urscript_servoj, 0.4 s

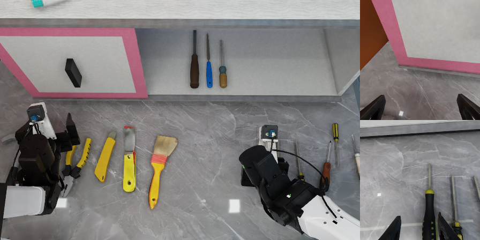R joints 37 66 28 -16 25 33, 260 -198 71, 66 -4 -75, -7 -100 -2, 50. L joints -1 90 15 58 -13 -2, 361 339 84, 92 22 -34, 20 -98 -8, 96. Camera -1 -9 879, 42 1 -91, 0 -100 -1
servoj([0.6443, 1.1535, 0.4810, -0.2734, 0.4445, 0.5787]) # right
rq_move(123) # right
servoj([-0.0188, 1.5720, 0.2541, 1.0088, -0.2283, -0.0276]) # left
rq_move(0) # left

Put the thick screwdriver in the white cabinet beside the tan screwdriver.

servoj([0.7025, 1.0851, 0.3522, -0.2638, 0.5039, 0.6734]) # right
rq_move(114) # right
